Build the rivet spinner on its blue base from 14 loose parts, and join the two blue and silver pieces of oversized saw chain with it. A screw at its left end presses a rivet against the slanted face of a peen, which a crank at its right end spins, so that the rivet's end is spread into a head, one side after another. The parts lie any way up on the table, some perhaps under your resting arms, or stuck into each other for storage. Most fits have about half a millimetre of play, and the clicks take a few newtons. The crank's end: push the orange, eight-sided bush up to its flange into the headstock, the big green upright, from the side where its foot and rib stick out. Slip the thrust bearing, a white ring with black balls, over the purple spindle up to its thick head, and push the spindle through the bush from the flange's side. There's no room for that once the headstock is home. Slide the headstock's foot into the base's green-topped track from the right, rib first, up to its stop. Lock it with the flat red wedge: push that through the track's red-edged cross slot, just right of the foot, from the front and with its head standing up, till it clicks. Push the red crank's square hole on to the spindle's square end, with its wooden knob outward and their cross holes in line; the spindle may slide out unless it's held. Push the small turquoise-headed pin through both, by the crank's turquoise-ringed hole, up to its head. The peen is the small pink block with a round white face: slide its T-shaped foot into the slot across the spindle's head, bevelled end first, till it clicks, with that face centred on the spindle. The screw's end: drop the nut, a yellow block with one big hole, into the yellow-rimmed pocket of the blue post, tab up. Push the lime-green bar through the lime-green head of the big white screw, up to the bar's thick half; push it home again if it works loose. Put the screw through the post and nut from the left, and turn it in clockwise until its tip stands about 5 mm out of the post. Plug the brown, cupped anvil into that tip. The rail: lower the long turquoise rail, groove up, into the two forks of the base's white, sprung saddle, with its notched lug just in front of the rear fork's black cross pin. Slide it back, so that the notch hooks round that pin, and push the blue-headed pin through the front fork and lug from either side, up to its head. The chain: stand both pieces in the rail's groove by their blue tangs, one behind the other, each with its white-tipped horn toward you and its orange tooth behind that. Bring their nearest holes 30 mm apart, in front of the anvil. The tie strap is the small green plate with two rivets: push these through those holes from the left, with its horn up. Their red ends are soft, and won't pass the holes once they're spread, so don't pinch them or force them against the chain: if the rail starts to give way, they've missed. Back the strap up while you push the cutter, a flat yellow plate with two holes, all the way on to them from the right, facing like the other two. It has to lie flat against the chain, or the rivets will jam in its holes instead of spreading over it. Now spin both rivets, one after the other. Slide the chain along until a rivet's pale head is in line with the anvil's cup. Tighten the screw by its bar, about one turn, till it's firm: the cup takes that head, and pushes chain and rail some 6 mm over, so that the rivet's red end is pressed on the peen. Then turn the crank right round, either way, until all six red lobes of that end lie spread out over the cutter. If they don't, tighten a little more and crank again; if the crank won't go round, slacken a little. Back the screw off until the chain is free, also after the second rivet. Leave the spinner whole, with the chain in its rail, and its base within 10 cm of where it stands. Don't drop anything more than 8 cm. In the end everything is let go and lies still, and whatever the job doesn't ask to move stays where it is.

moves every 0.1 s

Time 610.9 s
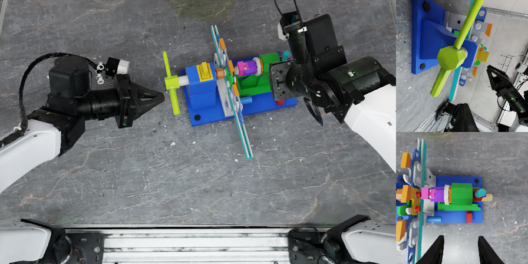C571 R537663335493585552598496520042 L475672328590535525526409531000

R501504495 L502503500
R501503497 L502501500
hold
hold
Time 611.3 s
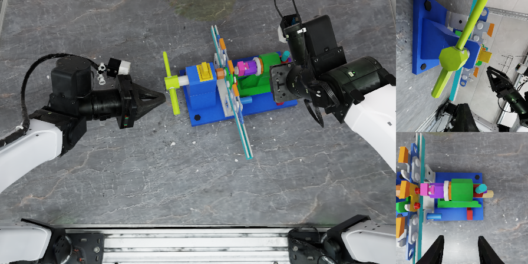C571 R537664334494586550598496519042 L476673328590535525527409531000

hold
hold
R503500504498506504500
R507500507495511509500
R510500510492516512500
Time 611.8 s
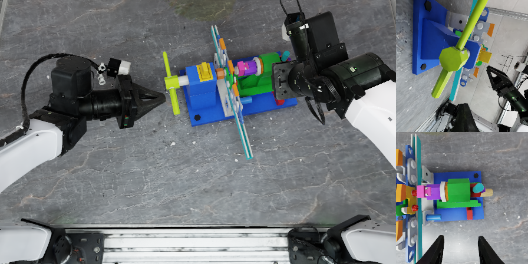C571 R539664335493588548599501513042 L476673328590535525527409531000

R509499511491518514500
R507499509491519515500
R507500507490519516500
R507500506490519516500
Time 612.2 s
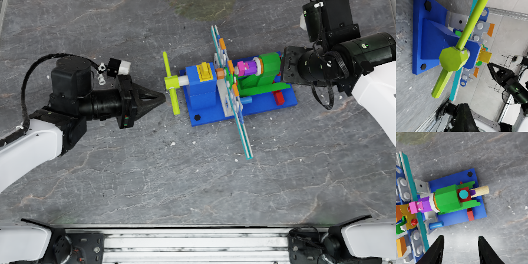C571 R543664339490590542599515492042 L476673328590535525527409531000

R507500507490519517500
R506501506490519517500
R505502506489519517500
R504503505489519516500
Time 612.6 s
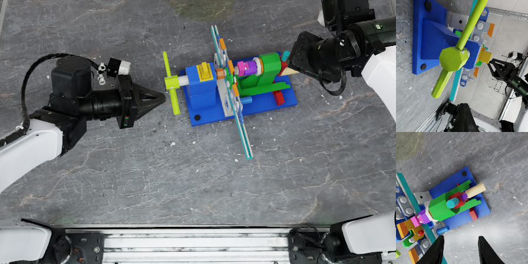C571 R546664343484592536591528470042 L476673328590535525527409531000

R504503505489519516500
R504504505489519516500
R504504505489519517500
R504506505490519517500
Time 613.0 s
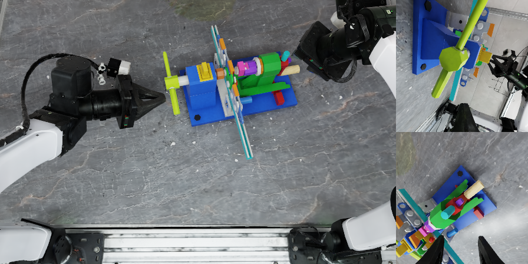C571 R549666346477592531578537449042 L476673328590535525527409531000

R503507505490519517500
R505512508489519516500
R508516512489520515500
R509523513489520514500
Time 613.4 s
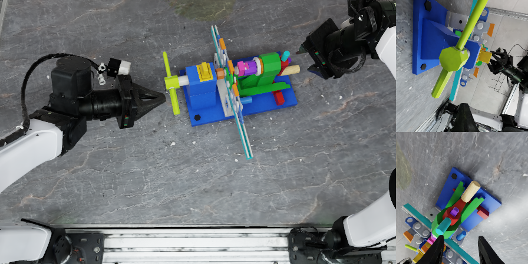C571 R552670349469591527559541430042 L476673328590535525527409531000

R509527512489521514500
R506527512491519513500
R504527510492517512500
R502527506493514510500
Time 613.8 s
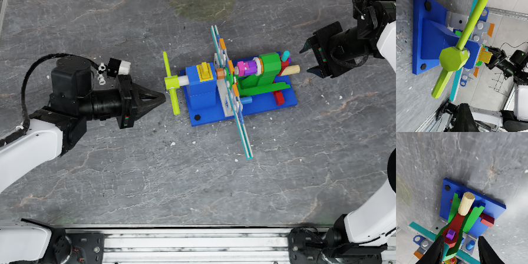C571 R556677352464590526539539417042 L476673328590535525527409531000

R500520503495509507500
R500517503495508506500
R500514503496507506500
R501516502496507505500
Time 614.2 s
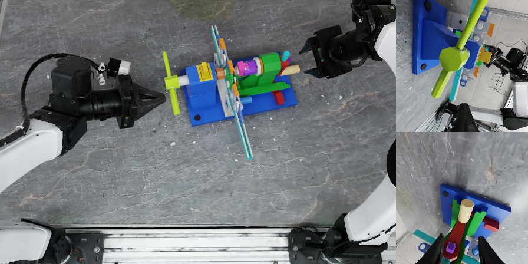C571 R556681354461589526529538412042 L476673328590535525527409531000

R502516500496506505500
R501516499495505504500
R501516500495505504500
R501516500495505504500
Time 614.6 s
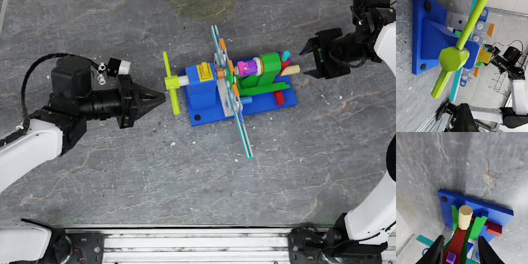C571 R557684355460588526523536410042 L476673328590535525527409531000

R500513499496503503500
R500510498497502502500
R499508497
R499507496
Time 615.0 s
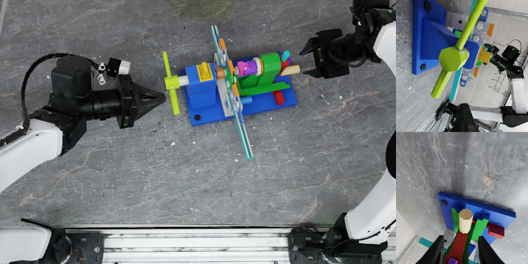C571 R557685356459588526520536409042 L476673328590535525527409531000

R499508496
R499508495
R499507496
R500505497
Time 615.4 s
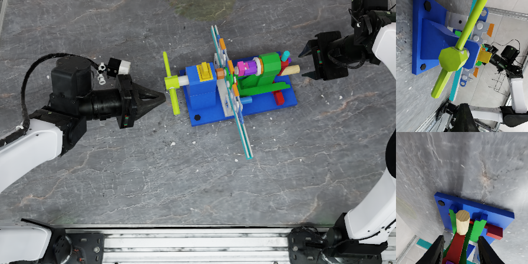C571 R557687355459588524519534408042 L476673328590535525527409531000

R500502499
hold
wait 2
L510504503
L520508506
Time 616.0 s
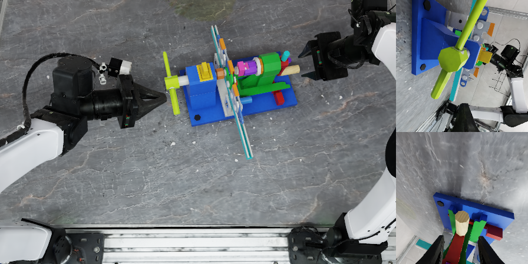C571 R557687355459588524519534408042 L477673328590535524527409531000

L525515506
L523518507
L513525508501496498500
L506533508501496498500
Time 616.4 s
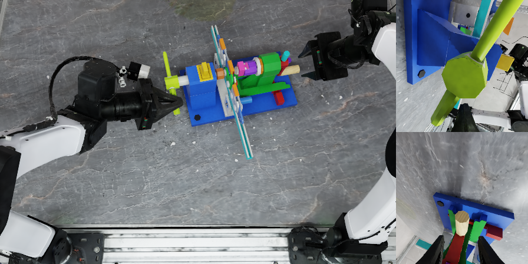C571 R557687355459588524519534408042 L485681329591536522528409531000

L499527505501496498500
L497527510501497499500
L496525518502497499500
L496520518502498499500
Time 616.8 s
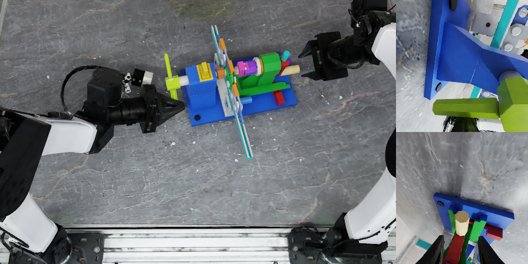C571 R557687355459588524519534408042 L486692331590537522528410533000

L493515526
L491506535503499498500
L493502531504499498500
L491498531
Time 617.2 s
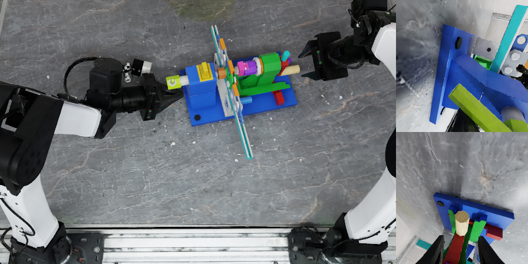C571 R557687355459588524519534408042 L484695341590535525527409531000

L491494528
L492494524
L492489522
L493489515
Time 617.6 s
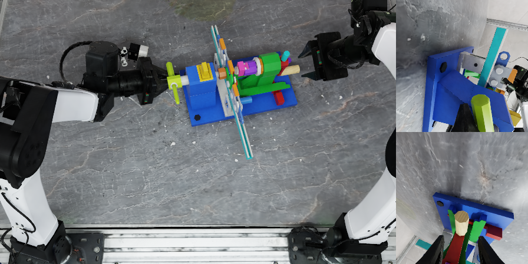C571 R557687355459588524519534408042 L483691350590534527526408529000

L495486511496502500500
L495484509497501500500
L495483504497501500500
L496479501
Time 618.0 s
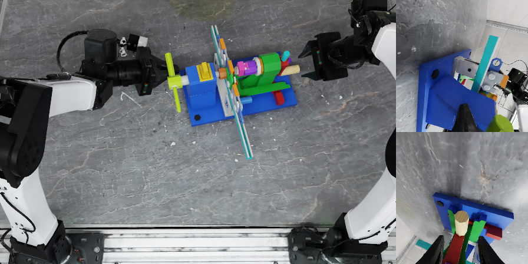C571 R557687355459588524519534408042 L482689354590536525528409531000

L496479500
L497479500
L497482500
L497485499
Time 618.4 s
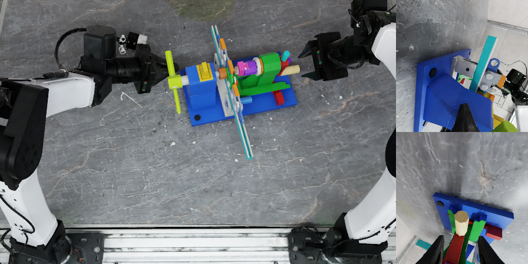C571 R557687355459588524519534408042 L482687354590537524528410533000

L497485499
L497485499502501498500
L498487499502501498500
L499491499
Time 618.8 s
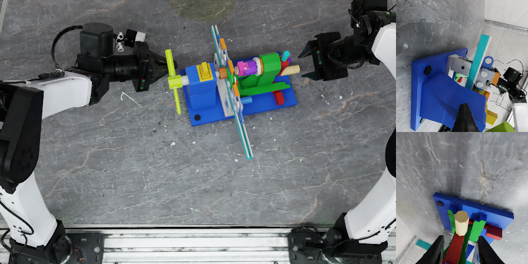C571 R557687355459588524519534408042 L481684354590535525527409531000

L500496499
hold
hold
hold
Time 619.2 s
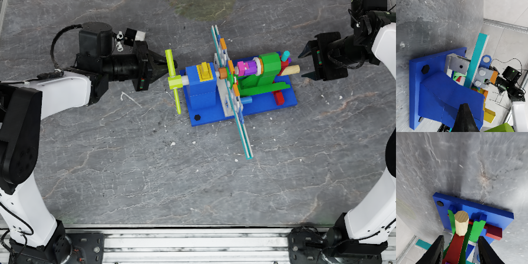C571 R557687355459588524519534408042 L481683354590535524527409531000

L502485496
L503470493
L507461482
L509460474
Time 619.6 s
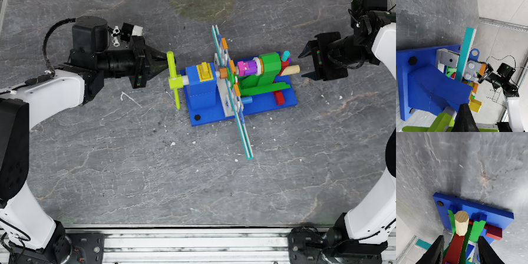C571 R557687355459588524519534408042 L481673352591533525526408528000

L511476470
L510497468494499501500
L505515480492497502500
L504521484491497503500
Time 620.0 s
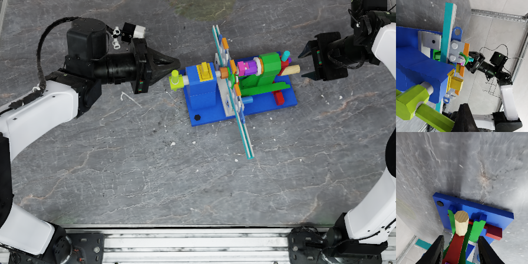C571 R557687355459588524519534408042 L484665344592531524525407526000

L504519486494497503500
L505515485495497502500
L504513489496498502500
L503513491496498502500
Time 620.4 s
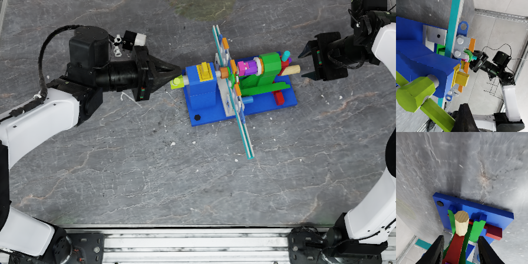C571 R557687355459588524519534408042 L485667341591533525525407528000

L504514490497498502500
L505515488496498502500
L505516486496499501500
L506517485495500501500
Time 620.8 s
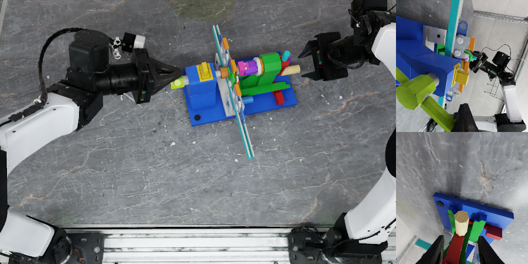C571 R557687355459588524519534408042 L485667339591532527525407527000

L506517486495500501500
L505516489495500502500
L504514492495500502500
L503514493495500502500
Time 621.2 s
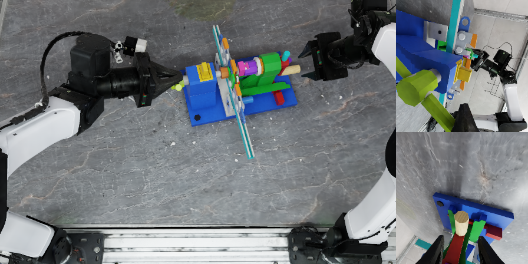C571 R557687355459588524519534408042 L485667338591532526525407527000

L503514494495500502500
L503514494495500502500
L503514494495499502500
L501513496496499502500
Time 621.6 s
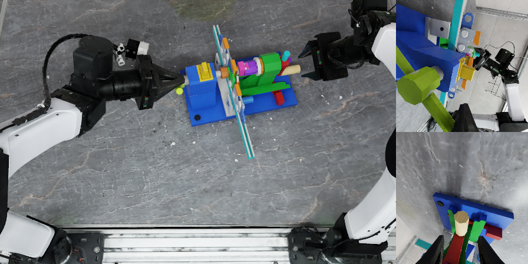C571 R557687355459588524519534408042 L486669336591533525526408529000

L500510499497499501500
L498506502
L498505502
L498505502
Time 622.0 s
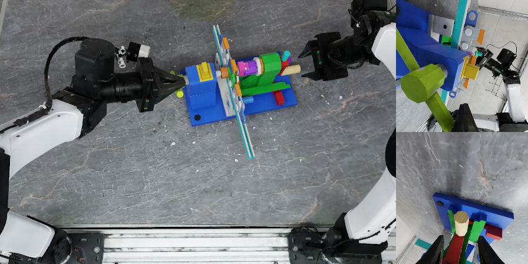C571 R557687355459588524519534408042 L486670336591534525526408530000

L498504502
L499504502
L499504502
L499503501
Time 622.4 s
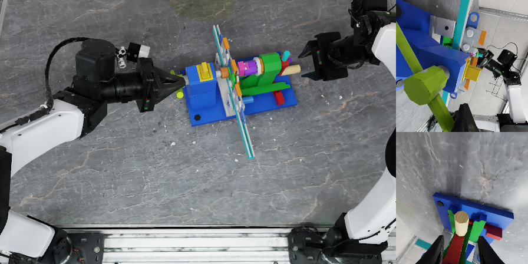C571 R557687355459588524519534408042 L486670336591534525526408531000

L499501501
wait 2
R496508502
R493514503
R491516505
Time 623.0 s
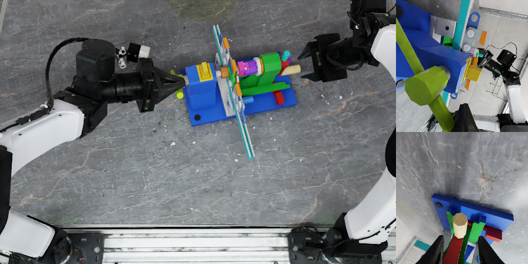C571 R557689354459588524519534408042 L486671336591534525526408531000

R491517507
R490515508
R490513507
R491511506
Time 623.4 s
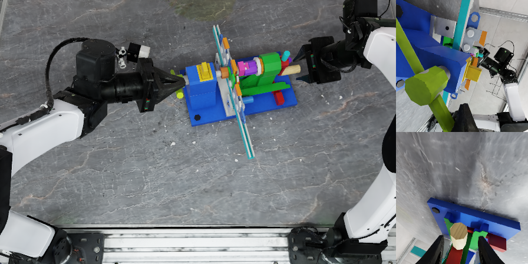C571 R555693356458588524518534408042 L486671336591534525526408531000

R492511506
R493510505
R493510505
R494510504
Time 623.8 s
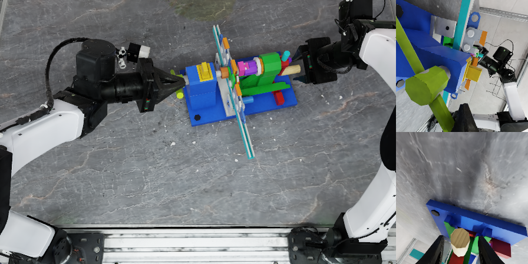C571 R554695356458588524518534408042 L486671336591534525526409531000

R494508503501499499495
R495507503501499499495
R496505502501499499492
R496504503501500499492
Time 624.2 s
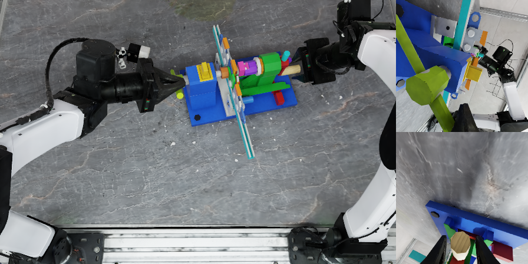C571 R554695357458587525518535408034 L486671336591534525526409531000

R496504502500500499492
R496504502500500499495
R497503501
R499502501
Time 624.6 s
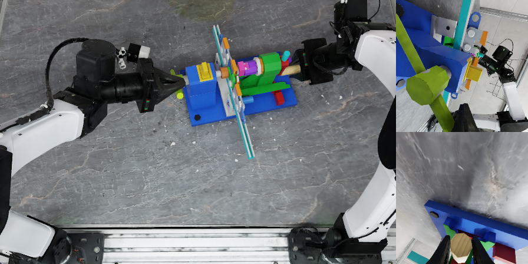C571 R553696357458587524519535408028 L486671336591534525526409531000

hold
hold
R500501500500500500495
R500501500500500500495
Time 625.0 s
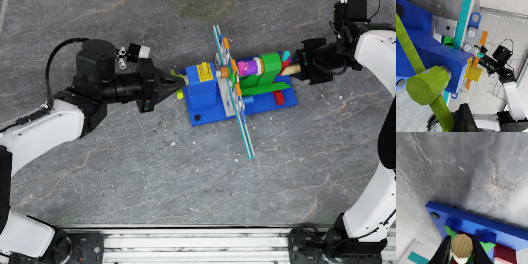C571 R553696357458587525519535408025 L486671336591534525526409531000

R500501500500500500493
R500501499500499500495
hold
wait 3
R500500500500500500495
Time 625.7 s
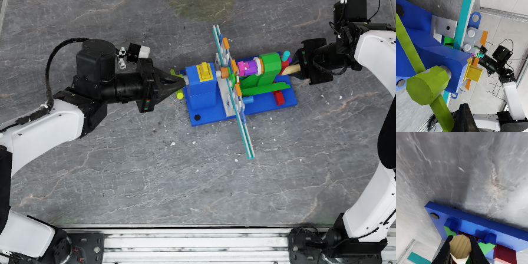C571 R553696357458588525519535408021 L486671336591535525526409531000

R500500500500500500506
hold
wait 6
R503498489 L500500499500500500506
R506496477 L500501497
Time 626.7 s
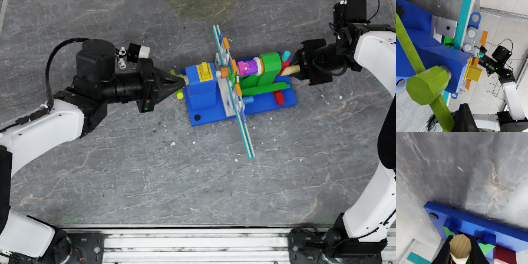C571 R553697357458587526519536408021 L486671336591535525526409531000

R508489469 L500502496
R509481464 L500502496
R508473468 L500503495
R507466471 L500504494
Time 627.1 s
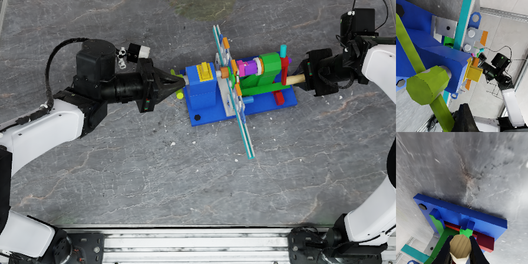C571 R554694348459588526519536408021 L486671336590535525526409531000

R505460477 L500505494
R503455483 L500505493
R501452492 L500505492
R499449500 L501506491
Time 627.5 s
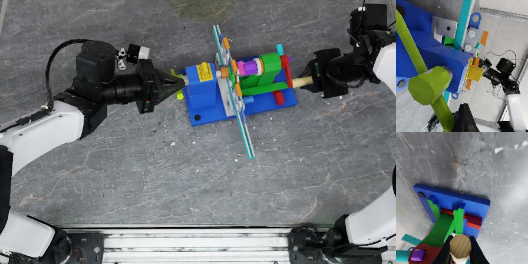C571 R556686344460589522519531407021 L486671336590534525526408530000

R497448509 L501506491
R495447519504499502500 L501506490
R494453530505500503500 L501507490
R492463537505501503500 L501506490
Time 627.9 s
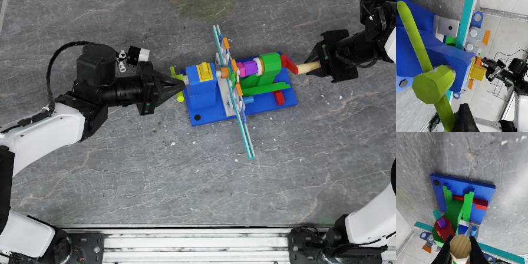C571 R555673347460589520521530407021 L486672335590534526526408530000

R491478540505501502500 L502505491
R491487542504502502500 L502505490
R490495547506502502500 L501505491
R489502552507502502500 L501505490
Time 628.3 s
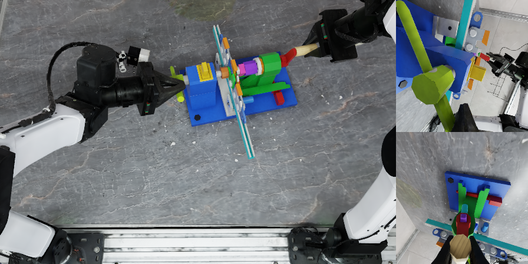C571 R553669356458589520521530407021 L486672335590534526526408530000

R490515548507502501500 L501505490
R491524540504502501500 L501505490
R494531528 L501504491
R496535520 L501501494
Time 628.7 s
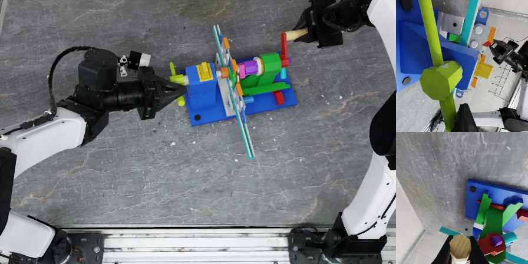C571 R551675368457587525519536409021 L487674333590535525526409531000

R498538510 L500498498
R500540503 L500498500
R502539494 L500498500
R504536488 L500498501
